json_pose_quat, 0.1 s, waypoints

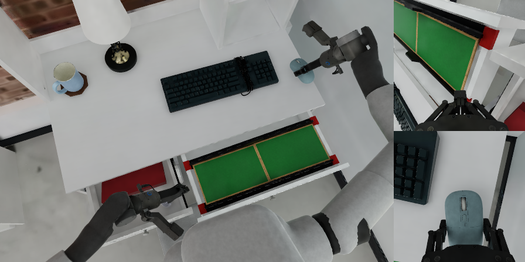R 496 -524 68, 31 8 -95, 19 -98 -2, 57. L 230 36 19, 4 -73 -69, -19 67 -72, 0. Camera 105 44 1028, 30 -11 -95, -34 -94 0
{"right": {"position": [0.496, -0.524, 0.068], "rotation": [0.024, -0.982, -0.093, -0.160], "gripper": 0.057}, "left": {"position": [0.230, 0.036, 0.019], "rotation": [0.020, 0.098, -0.913, 0.396], "gripper": 0.000}}

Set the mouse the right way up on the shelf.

{"right": {"position": [0.448, -0.527, 0.065], "rotation": [0.018, -0.981, -0.093, -0.167], "gripper": 0.040}, "left": {"position": [0.234, 0.063, 0.029], "rotation": [0.054, 0.161, -0.910, 0.379]}}
